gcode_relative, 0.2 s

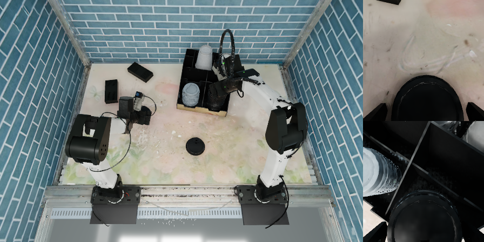R 458 -145 130, 43 22 -87, 43 -90 -1, 89. L 397 233 23, 67 -21 -71, -30 -95 0, 94. Camera -139 46 936, 47 -1 -88, 0 -100 1

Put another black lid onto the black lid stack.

T1 G91 G1 X0.0 Y-0.3 Z0.1 A0.0 B0.0 C0.0 S86.8
T2 G91 G1 X-0.2 Y0.6 Z0.2 A0.0 B0.0 C0.0 S94.2
